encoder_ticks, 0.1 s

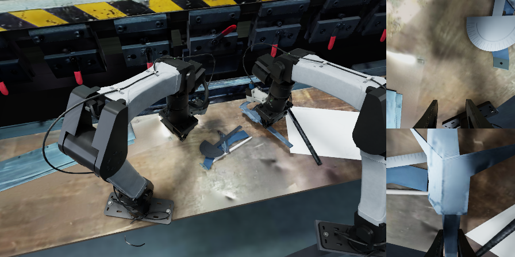R joints 38 123 105 -76 -2 -6, 312 -59 78, -6 -1 -100, 69 -72 -3, 18. L joints -22 83 63 -73 0 16, 208 223 108, -5 1 -100, -62 -78 2, 36. Camera -187 123 717, 57 8 -82, 14 -99 0
2483,3442,3244,1185,2028,1984,18,1794,2988,2768,1213,2053,2233,36

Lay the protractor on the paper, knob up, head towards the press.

2423,3350,3165,1217,2047,1960,0,1734,3071,2855,1199,2076,2163,36
